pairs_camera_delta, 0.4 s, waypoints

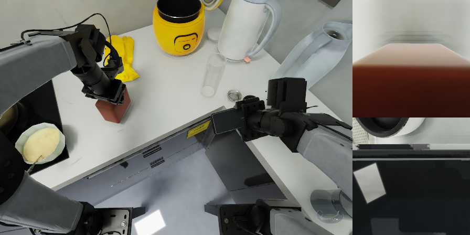R 208 1 536, -16 -8 98, 21 97 11, 73. L -214 -63 550, 2 31 95, 97 24 -10, 60. Camera 549, 1 -46 -89

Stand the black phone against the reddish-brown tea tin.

R: position x=-55 y=-20 z=-15 rotation rx=+9.9 ry=-2.2 rz=-1.4 grip=-13 | L: position x=+3 y=-10 z=-18 rotation rx=+4.2 ry=+7.9 rz=+10.0 grip=-14
